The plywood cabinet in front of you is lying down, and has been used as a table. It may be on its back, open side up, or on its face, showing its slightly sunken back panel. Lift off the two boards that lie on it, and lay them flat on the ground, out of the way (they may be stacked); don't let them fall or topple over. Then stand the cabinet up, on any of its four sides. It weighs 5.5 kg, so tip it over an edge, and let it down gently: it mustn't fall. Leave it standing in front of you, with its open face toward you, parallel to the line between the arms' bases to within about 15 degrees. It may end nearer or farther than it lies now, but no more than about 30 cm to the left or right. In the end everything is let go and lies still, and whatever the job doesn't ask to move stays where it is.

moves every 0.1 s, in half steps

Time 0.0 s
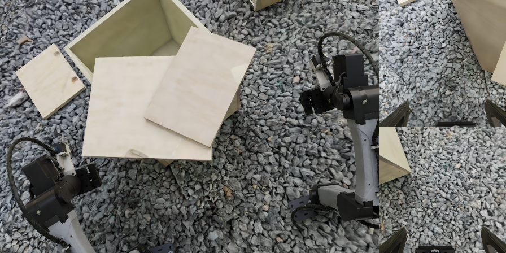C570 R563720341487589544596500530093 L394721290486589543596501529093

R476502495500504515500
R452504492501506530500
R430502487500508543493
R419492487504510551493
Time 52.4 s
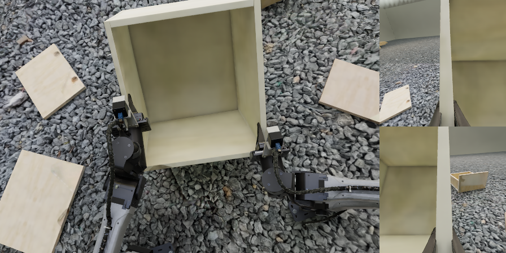C570 R522719322487505599599507513015 L433691336484502599598507516013

R491540468507514455490 L526508467514546482490
R495536474504506463490 L524512462508534484490
R501532481504502469490 L524510462505526487490
R506532485503498475490 L528502466504522491490
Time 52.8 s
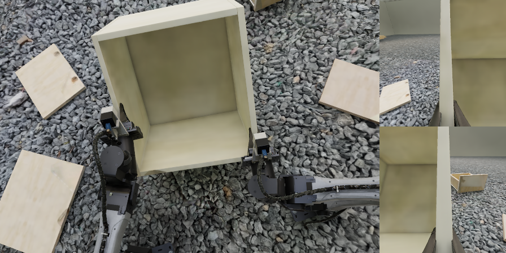C570 R517720319487505599599500513015 L426698333482504598598501518014

R510530487502498479490 L534494473504522495490
R510528487502498484490 L531494476503518497490
R508524486501496487490 L527496476501514498490
R506522485500496489490 L521500474499512497490
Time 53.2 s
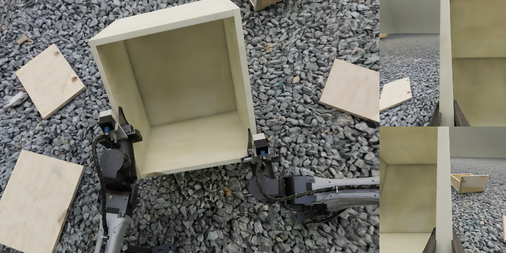C570 R517720319485504599599499515015 L425699331481504598598500519014

R505520487499494491490 L518500475498510499490
R503520486498494493490 L516502476497508501490
R503518486500494496490 L512504475497506501490
R501516486499492497490 L510504476497504503490
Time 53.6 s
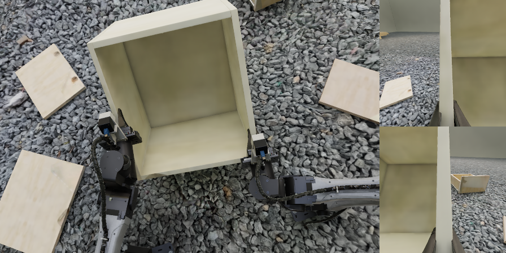C570 R516720318485505599599498516015 L424700330480505598598499520014

R501514486498492499490 L508504475495502502490
R501514486498492499490 L507504477
R501514486498492499490 L509504478
R501514487498492499490 L509504478495504502490
R501514487498492499490 L509504478495504502490
R501514487498492499490 L509504478495504502490
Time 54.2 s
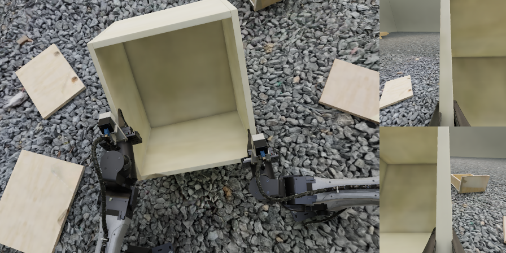C570 R516720318484505599599498516015 L425700330480505598598499520014

R501514486498492499490 L511504478495504502490
R501514487498492499490 L508504480497504503490
R501514487498492499490 L507504483
R500512489498494499490 L505504487
